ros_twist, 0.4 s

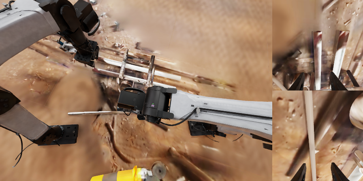R 100 -43 82, 0 3 -100, 100 -4 0, 46. L 340 192 124, -2 0 -100, 96 -29 -2, 46. Camera 76 8 554, 24 -5 -97, -5 -100 3

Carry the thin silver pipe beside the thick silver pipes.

right_twist: {linear: {x: -0.013, y: 0.035, z: -0.018}, angular: {x: -0.01, y: 0.01, z: 0.01}}
right_gripper: {position: 0.046}
left_twist: {linear: {x: 0.001, y: -0.001, z: 0.000}, angular: {x: 0.00, y: 0.00, z: 0.00}}
left_gripper: {position: 0.046}
